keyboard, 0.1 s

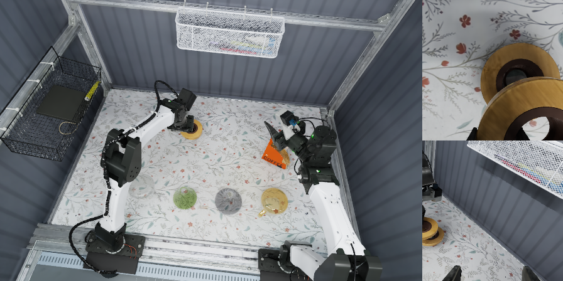R 222 625 481, -50 11 86, 80 -31 51, 51. L -98 863 616, 3 92 39, 100 0 -9, 31. Camera 956, 2 84 54, 100 -3 0

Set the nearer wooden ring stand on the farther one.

L> d1 w6 x31
